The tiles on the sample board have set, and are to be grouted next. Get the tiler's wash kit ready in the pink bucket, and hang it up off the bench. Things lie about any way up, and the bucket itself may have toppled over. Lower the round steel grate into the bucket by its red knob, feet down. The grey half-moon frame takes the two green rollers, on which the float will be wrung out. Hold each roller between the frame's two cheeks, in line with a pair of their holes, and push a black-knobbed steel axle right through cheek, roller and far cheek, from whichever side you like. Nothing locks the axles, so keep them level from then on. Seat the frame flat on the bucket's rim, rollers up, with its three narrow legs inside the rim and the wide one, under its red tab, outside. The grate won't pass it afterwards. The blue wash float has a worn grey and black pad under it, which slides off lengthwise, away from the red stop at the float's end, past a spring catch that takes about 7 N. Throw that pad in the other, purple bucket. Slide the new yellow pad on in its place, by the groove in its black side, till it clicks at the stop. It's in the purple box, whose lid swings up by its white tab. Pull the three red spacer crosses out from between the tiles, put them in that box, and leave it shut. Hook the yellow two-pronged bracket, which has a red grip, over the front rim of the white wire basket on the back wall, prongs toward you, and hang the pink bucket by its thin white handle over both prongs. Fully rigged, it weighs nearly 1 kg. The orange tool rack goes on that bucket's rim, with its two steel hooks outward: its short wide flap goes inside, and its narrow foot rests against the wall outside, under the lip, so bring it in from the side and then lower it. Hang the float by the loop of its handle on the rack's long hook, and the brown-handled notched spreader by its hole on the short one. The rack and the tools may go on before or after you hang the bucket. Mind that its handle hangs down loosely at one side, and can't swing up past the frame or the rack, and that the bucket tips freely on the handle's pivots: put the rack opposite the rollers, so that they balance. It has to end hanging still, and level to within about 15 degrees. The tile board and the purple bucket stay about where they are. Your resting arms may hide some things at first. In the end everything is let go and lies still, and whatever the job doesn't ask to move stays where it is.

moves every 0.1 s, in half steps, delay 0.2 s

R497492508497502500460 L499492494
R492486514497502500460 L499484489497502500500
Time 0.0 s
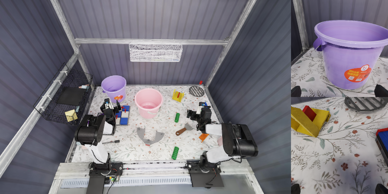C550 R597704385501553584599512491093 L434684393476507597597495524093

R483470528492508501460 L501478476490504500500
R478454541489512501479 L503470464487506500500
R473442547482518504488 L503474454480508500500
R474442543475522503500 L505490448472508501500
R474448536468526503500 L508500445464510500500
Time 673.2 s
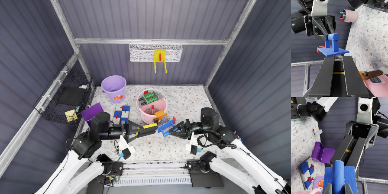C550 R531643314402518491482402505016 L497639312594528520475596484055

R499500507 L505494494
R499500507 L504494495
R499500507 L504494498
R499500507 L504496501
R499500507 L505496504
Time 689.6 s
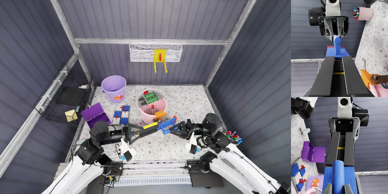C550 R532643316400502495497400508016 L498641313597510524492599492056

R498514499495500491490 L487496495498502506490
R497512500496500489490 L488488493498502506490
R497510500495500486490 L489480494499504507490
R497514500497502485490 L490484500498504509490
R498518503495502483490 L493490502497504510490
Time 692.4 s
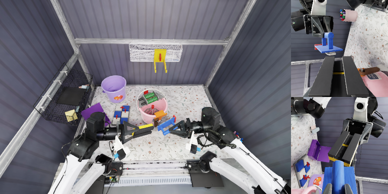C550 R531642315402516493483401501016 L492639312595526519477596485056

R500506500
R500504500
hold
hold
hold
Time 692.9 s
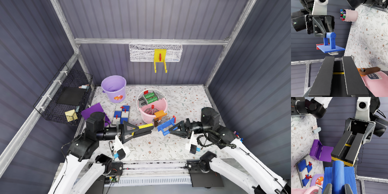C550 R531643315402517493482402502016 L492639312595526520477596485056

L502500501
L503500500
L506500502
L508498503
L511498506
R502500501 L513498510
L512496514
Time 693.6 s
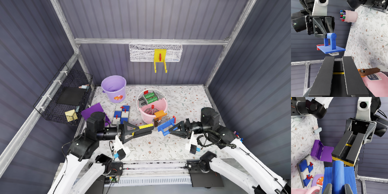C550 R531643315402518493482402503016 L492639312595526518476596484056

R502500501502500501490 L512496517
L514498518
L513496515
L512496517
L512496517503496500490
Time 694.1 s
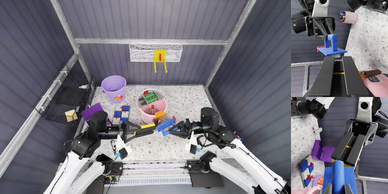C550 R531643315402518493482402504016 L494639312595527517476596484056

L512496517
L512496514
L510494510
R501500498503498502490 L508492509504496498490
L505492509504496498490
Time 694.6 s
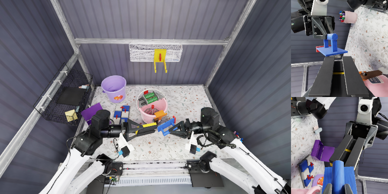C550 R531643315402518493482402504016 L496639314595528517475595484056

L504494508504496498490
R500504500 L504494508504496498490
R500506500 L502492507504496498490
R502506501 L502492507504496498490
R502506501 L502494507504496498490
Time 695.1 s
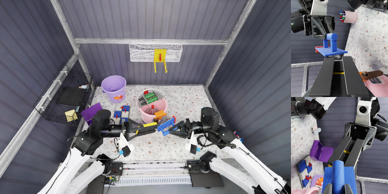C550 R531642315402517493483402503016 L497639314595528517475595484056

R502506501 L502494507504496498490
R500506500 L502494507504496498490
R500506500 L502494507504496498490
R500504500 L502494507504496498490
L502494504
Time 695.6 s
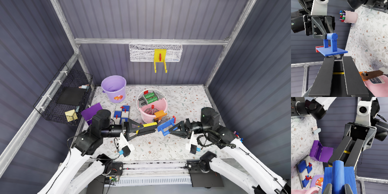C550 R531643315402517492483402503016 L497639314595527517475596484056

L500496503
hold
hold
hold
hold
